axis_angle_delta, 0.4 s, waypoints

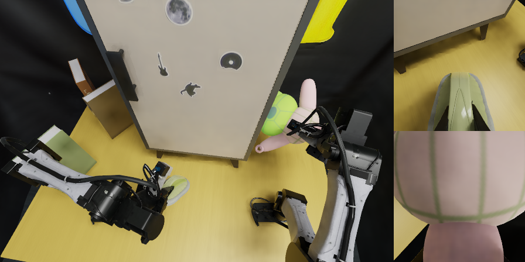R 165 -388 279, 61 -32 -73, 57 -46 68, 51. L 38 97 201, 58 -48 -66, -58 -81 8, 20. Camera -165 -6 834, 55 2 -84, 0 -100 -2

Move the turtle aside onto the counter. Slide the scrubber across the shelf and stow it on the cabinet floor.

right position: -11.5 0.1 5.8; rotation: -0.18 -0.98 0.06 25.8; gripper: 1.0
left position: 7.7 12.9 6.3; rotation: 0.47 -0.07 0.88 10.2; gripper: 0.0
